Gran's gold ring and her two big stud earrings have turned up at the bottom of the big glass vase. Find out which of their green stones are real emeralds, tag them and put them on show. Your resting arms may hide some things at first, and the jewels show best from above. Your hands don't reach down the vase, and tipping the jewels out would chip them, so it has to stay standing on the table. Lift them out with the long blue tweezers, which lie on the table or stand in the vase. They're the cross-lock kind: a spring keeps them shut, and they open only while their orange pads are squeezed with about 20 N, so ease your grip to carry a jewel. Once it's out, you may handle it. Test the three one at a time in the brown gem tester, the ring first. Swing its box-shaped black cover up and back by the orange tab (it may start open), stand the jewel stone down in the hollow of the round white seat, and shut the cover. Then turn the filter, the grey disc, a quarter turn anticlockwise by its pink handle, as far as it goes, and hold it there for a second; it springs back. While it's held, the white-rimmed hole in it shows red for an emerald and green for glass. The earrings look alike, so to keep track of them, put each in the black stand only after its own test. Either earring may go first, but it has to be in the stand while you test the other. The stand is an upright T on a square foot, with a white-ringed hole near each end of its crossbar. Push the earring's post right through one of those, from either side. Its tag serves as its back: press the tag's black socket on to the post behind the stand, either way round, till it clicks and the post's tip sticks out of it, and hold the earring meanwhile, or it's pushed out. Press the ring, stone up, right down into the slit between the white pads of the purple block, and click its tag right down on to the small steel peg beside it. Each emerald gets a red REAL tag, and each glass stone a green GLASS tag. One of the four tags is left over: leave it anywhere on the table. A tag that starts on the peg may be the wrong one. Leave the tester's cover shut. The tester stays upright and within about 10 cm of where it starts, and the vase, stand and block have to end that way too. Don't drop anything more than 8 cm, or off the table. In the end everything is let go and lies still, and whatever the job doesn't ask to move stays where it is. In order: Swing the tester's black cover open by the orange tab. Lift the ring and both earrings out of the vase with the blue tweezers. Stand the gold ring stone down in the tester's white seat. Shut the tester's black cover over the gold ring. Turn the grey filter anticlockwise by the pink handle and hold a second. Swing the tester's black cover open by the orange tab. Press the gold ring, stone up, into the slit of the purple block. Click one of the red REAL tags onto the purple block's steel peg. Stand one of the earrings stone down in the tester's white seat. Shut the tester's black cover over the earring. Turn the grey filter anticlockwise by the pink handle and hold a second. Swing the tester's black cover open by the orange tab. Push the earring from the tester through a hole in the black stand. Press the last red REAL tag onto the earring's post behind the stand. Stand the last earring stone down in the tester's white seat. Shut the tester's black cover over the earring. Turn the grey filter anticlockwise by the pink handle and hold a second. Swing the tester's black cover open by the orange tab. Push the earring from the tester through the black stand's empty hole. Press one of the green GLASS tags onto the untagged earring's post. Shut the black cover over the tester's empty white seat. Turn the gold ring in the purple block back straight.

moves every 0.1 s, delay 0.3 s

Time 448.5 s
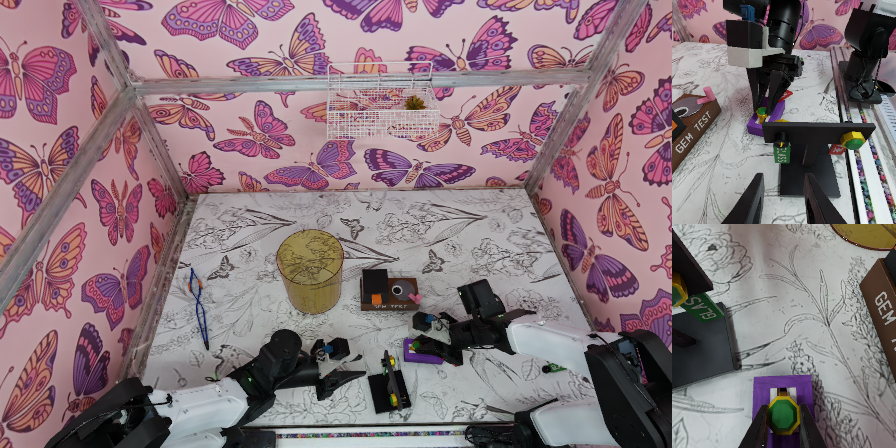C551 R538713330426567508513502599021 L506694313593532518519500402029

R500505500
R501505500
R501505500
R501505500
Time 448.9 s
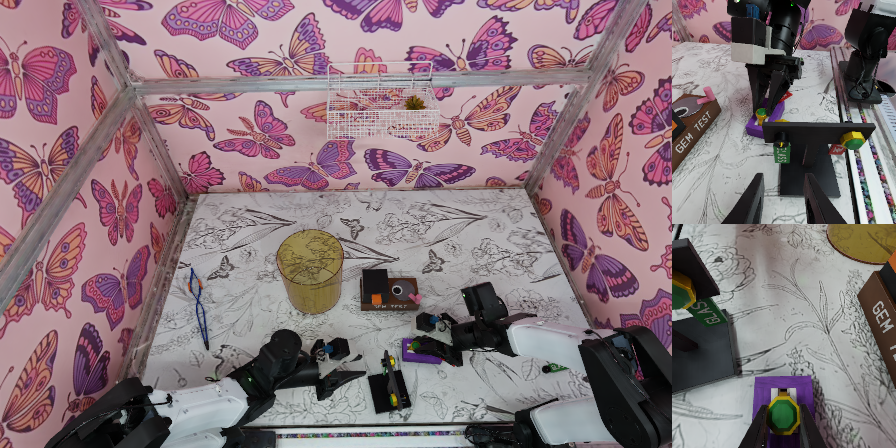C551 R538712330424564508511501599021 L506694313593532518519500402029

R501505500
R502505500498501497500
R502505500498501497500
R502505500498501497500
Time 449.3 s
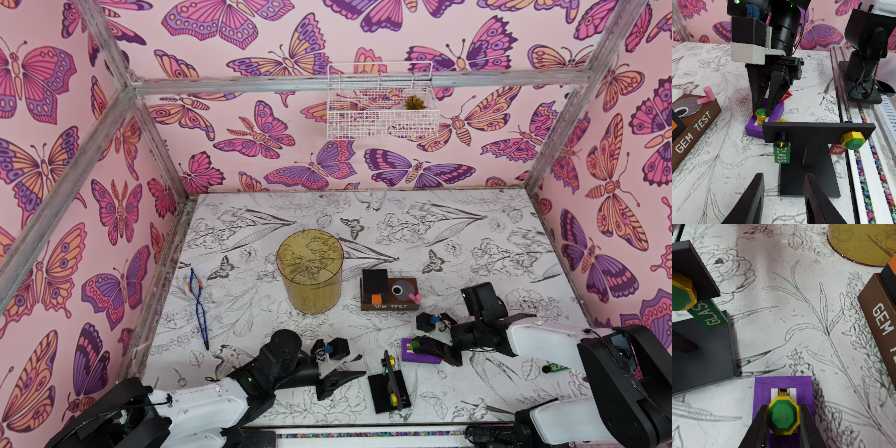C551 R537712330423564508511501599021 L506694313593532518519500402029

R502505500498501497500
R502504500498501497500
R502505500498501497500
R502506500498501497500
R502507500498501497500
R502508500498501497500
R503509500498501497500
R503508500498501496500
R504508499498501496500
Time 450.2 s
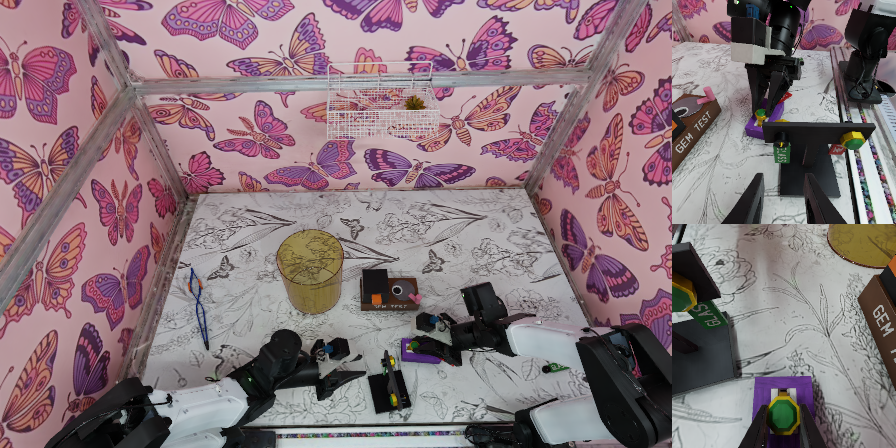C551 R537712330423563507510501599021 L506694313593532518519500402029

R504509499498502495500
R504509499498502495500
R504508499498502495500
R504508499498502495500
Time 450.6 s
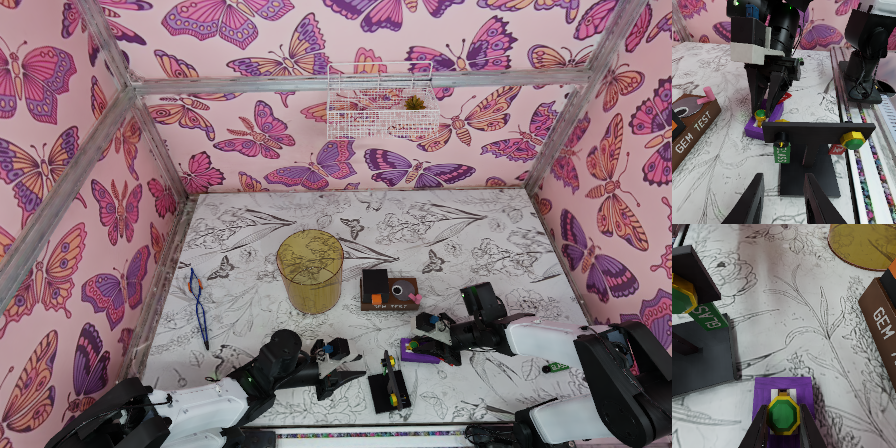C551 R537712330422562507510501600021 L506694313593532518519500402029

R504509499498502495500
R504508499498502496500
R504508499498502496500
R504508499498501496500
R504508499498501496500
R504508499498502496500
R504508499498502496500
R502504499499501498529
R500500500500500500529
R500493501501499502518
R501486503502499503500
R505473502501499503500
R509461502502500503500
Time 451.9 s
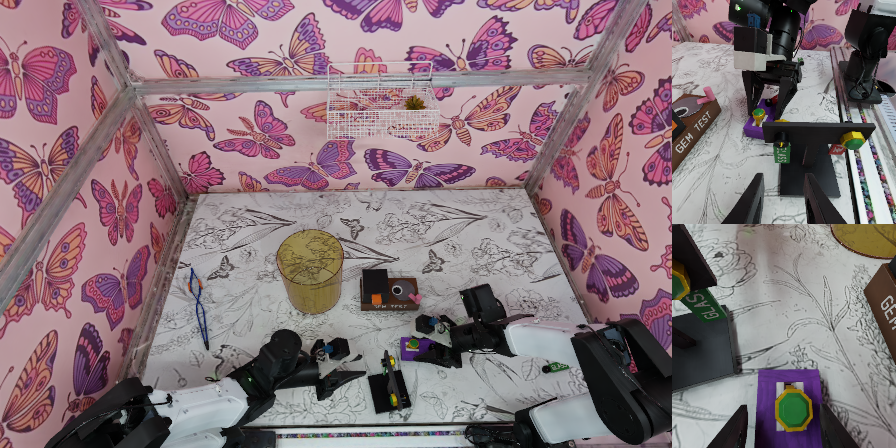C551 R538715330424564507510502599049 L506694313593532518519500402029

R512444505503500503500
R512435505504499504500
R509443501501498504500
R506454495499497505500
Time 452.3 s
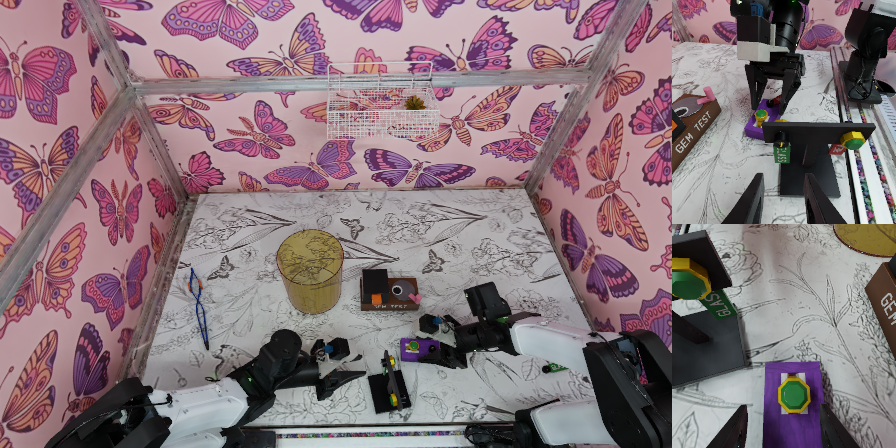C551 R540710329425566506511503599049 L506694313593532518519500402029

R501471491498497505500
R498478494499497506500
R496479499502498506500
R495479503504498507500
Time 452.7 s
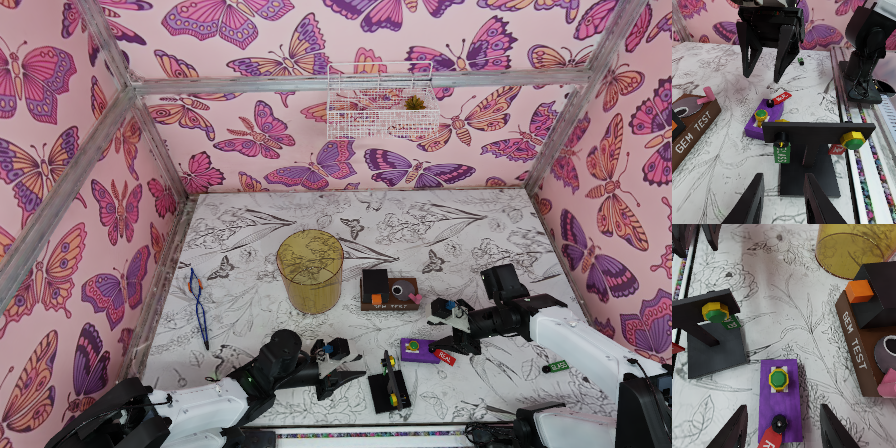C551 R544698330426567507511502599049 L506694313593532518519500402029

R495478506505499507500
R495478507506499507500
R495480507505499506500
R496487504503499505500
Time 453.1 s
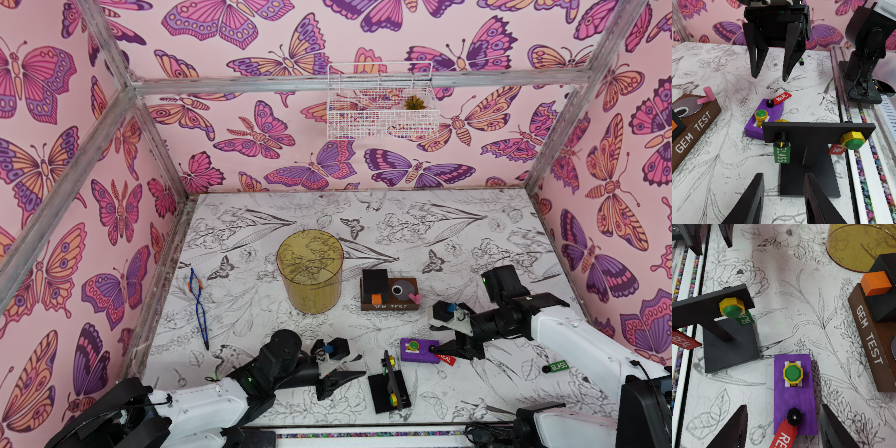C551 R545698328426567504510505599049 L506694313593532518519500402029

R498494501
hold
hold
hold
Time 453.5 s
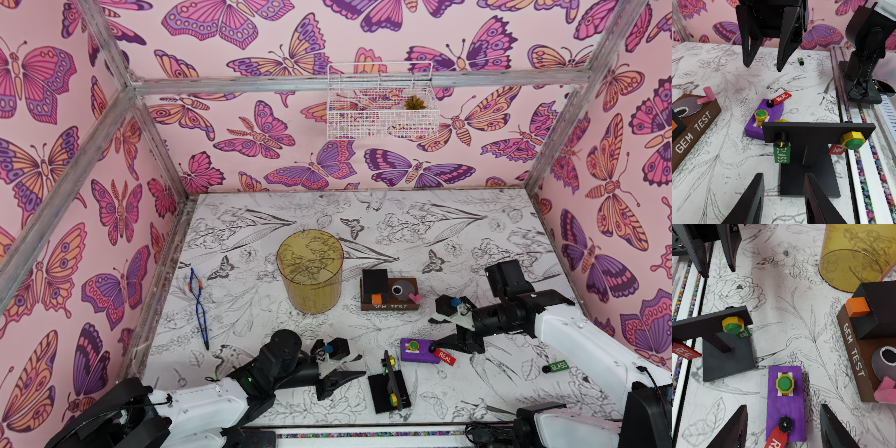C551 R543692330422562506509501600049 L506694313593532518519500402029

hold
hold
hold
hold
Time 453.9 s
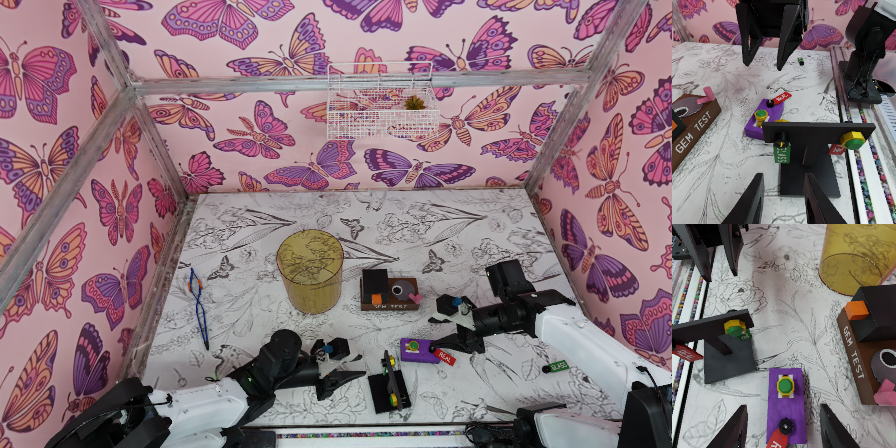C551 R543692330422562506509501600049 L506694313593532518519500402029

hold
hold
hold
hold
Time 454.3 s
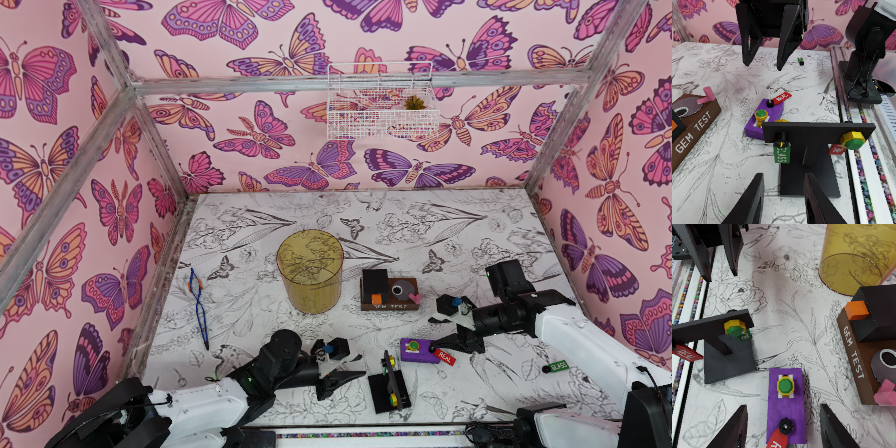C551 R543692330422562506509501600049 L506694313593532518519500402029

hold
hold
hold
hold
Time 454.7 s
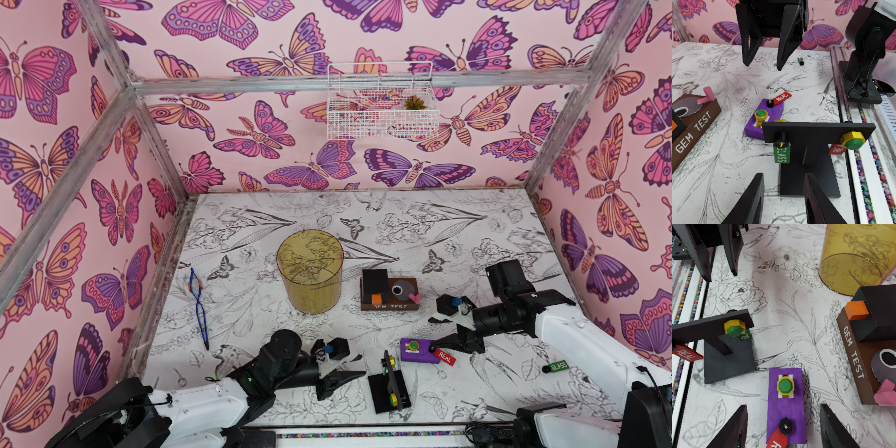C551 R543692330422562506509501600049 L506694313593532518519500402029

done
